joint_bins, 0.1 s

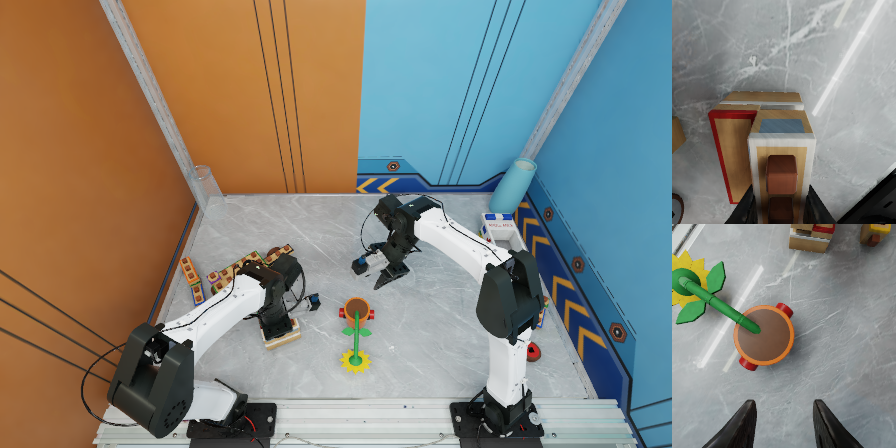R joints 31 115 102 -74 -29 -90, 296 -33 140, -21 43 -88, 86 51 5, 41. L joints -27 79 51 -63 -1 41, 193 212 75, 1 2 -100, -93 -37 -2, 31. Camera -135 58 871, 65 1 -76, 0 -100 -1

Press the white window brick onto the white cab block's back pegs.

128 128 128 128 128 128 111 128 128 128 128 128 128 0
